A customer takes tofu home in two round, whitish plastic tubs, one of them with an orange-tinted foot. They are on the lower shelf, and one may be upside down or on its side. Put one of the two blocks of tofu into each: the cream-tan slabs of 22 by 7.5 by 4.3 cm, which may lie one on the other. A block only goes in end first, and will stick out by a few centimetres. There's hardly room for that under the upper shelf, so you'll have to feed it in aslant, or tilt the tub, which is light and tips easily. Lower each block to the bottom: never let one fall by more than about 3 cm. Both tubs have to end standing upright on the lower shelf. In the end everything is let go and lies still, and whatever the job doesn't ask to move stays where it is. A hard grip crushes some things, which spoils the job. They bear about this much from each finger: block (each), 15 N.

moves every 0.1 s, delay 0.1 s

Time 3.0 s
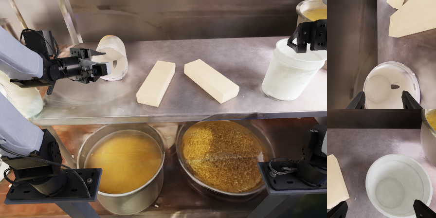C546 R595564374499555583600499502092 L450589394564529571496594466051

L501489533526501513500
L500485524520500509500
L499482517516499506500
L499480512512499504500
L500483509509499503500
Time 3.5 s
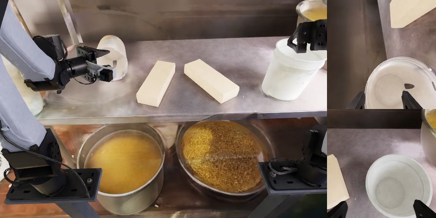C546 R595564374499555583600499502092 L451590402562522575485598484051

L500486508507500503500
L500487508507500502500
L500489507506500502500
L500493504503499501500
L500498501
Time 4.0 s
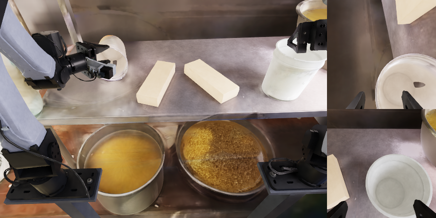C546 R595564374499555583600499502092 L451587404562518576483598490051

hold
hold
hold
L501501508
L503501516
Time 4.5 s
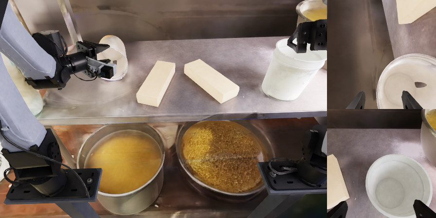C546 R595564374499555583600499502092 L451586404562518576483598491051

L504503522
L505508522
L504510518497499499500
L504510516497499499500
L502509510497499499500
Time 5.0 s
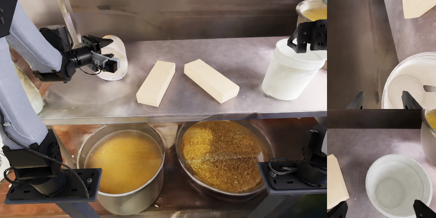C546 R595564374499555583600499502092 L453586412562517577482598493051

L500507505497499499500
L499507501497499499500
L499507501497499499500
L500506501497499499500
L500506501497499499500
L500506501497500498500
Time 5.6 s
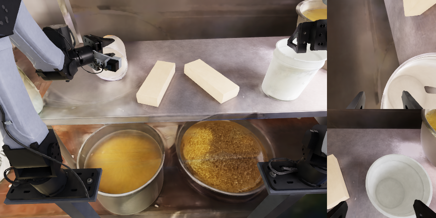C546 R595564374499555583600499502092 L453586414562517577482598493051

L500506500497500498500
L500504500
hold
hold
L500501499500500500494
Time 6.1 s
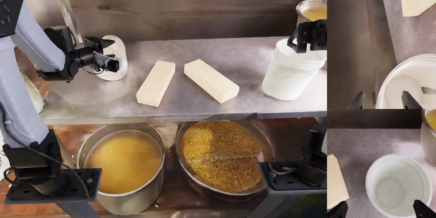C546 R595564374499555583600499502092 L453588414561518577483598491051

L500501499500500500494
L500501499500500500488
L500500499500500500488
L500500499500500500488
L500501499500500500488
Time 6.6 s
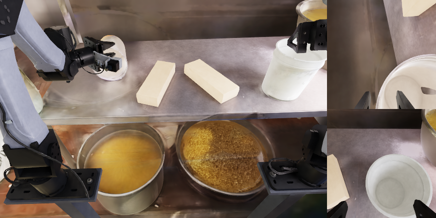C546 R595564374499555583600499502092 L453588414561518577483598491034

L499500500500500500488
L500500500500500500488
L499501500500500500488
L499500500500500500490
L499500500500500500492
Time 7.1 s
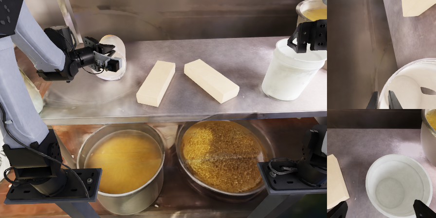C546 R595564374499555583600499502092 L453588414561518577483598491014

L500501499500500501493
L500501499500500501495
L500501500500500501495
L500501500500500501504
hold
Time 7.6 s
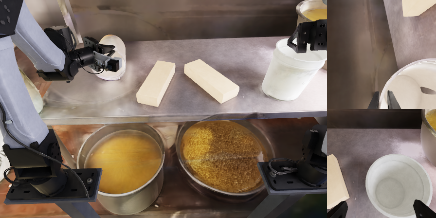C546 R595564374499555583600499502092 L453588414561518577483598491012

hold
hold
L499488498
L497475497
L486463490497495493500
L477452484497490486500
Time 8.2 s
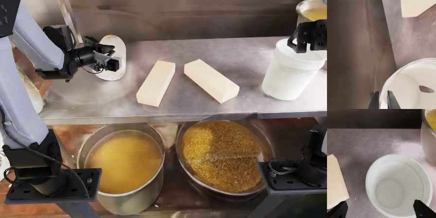C546 R595564374499555583600499502092 L453587413561520577483598487012

L467449480496483478500
L464455478495479473500
L467464481494477469500
L470468485494476468500
L471469488495474467500
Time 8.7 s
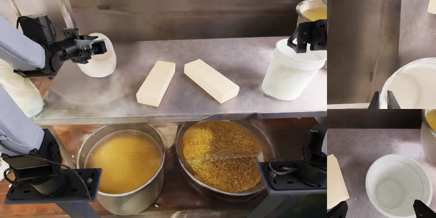C546 R595564374499555583600499502092 L442575406548515586512596476011

L470467490496473467500
L471469491497472466500
L473472492497472466500
L474477492497472466500
L477479493496472466500
